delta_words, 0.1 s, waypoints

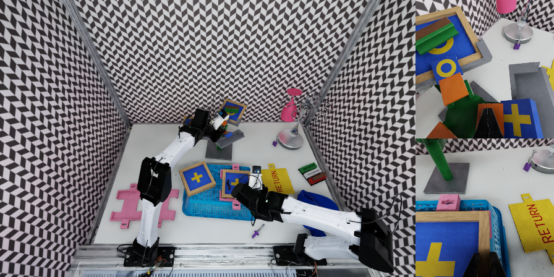R 178 758 358, 8 60 80, 100 -1 -9, 13. L 68 710 622, 69 55 48, 57 2 -82, 0. Camera 905, -1 78 63, 100 1 0

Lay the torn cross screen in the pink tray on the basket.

R left 2 down 2 away 1 tipnear 1 ccw 1 close 13 L right 1 down 9 near 3 tipnear 2 tipleft 1
